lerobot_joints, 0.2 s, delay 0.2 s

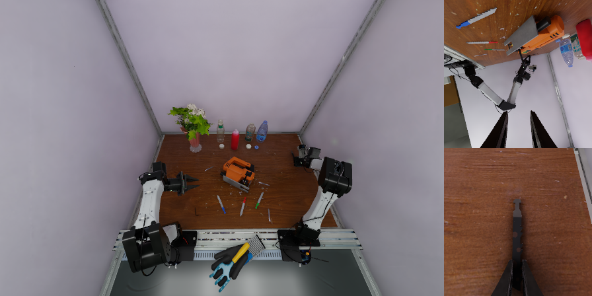R joints -20 122 68 3 -15 -16, 485 -454 16, 67 1 -74, 1 -100 0, 11. L joints 15 66 50 -67 64 -81, 214 208 210, 27 -85 -45, 95 18 24, 26. Camera -116 87 895, 63 -1 -78, -1 -100 1
{"right_j1.pos": -19.9, "right_j2.pos": 121.7, "right_j3.pos": 68.5, "right_j4.pos": 2.8, "right_j5.pos": -15.3, "right_j6.pos": -16.3, "right_grip.pos": 12, "left_j1.pos": 14.8, "left_j2.pos": 66.2, "left_j3.pos": 49.7, "left_j4.pos": -67.4, "left_j5.pos": 63.5, "left_j6.pos": -81.5, "left_grip.pos": 29}

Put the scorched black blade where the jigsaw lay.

{"right_j1.pos": -19.9, "right_j2.pos": 121.7, "right_j3.pos": 68.5, "right_j4.pos": 2.8, "right_j5.pos": -15.3, "right_j6.pos": -16.3, "right_grip.pos": 26, "left_j1.pos": 5.3, "left_j2.pos": 65.6, "left_j3.pos": 49.6, "left_j4.pos": -67.4, "left_j5.pos": 63.6, "left_j6.pos": -81.5, "left_grip.pos": 30}
